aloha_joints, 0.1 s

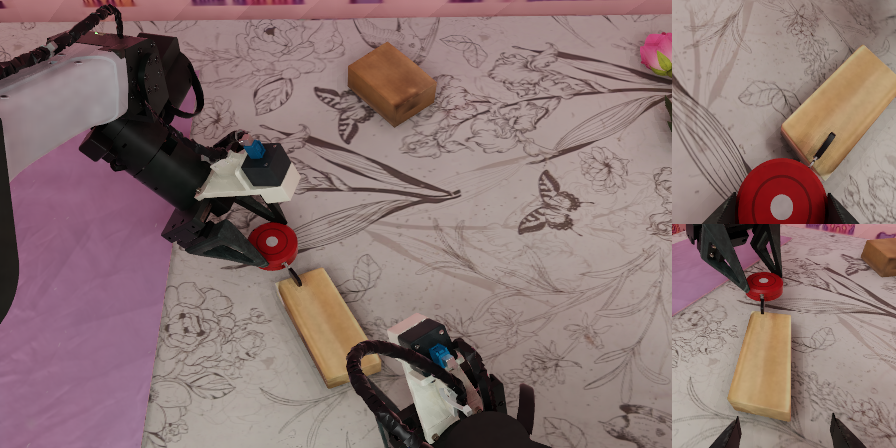R joints 61 98 17 56 26 12, 238 -23 66, 77 51 -38, 54 -84 -2, 52. L joints -11 134 101 -66 46 98, 381 104 54, -25 -68 -69, -96 29 6, 50. Camera -3 -1 703, 53 5 -85, 2 -100 -4
[-0.194, 2.333, 1.769, -1.160, 0.801, 1.710, 0.55, 1.073, 1.703, 0.297, 0.978, 0.448, 0.214, 0.56]

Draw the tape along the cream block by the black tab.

[-0.144, 1.958, 1.253, -0.612, 0.792, 1.248, 0.10, 0.770, 1.649, 0.287, 0.962, -0.164, -0.100, 0.57]
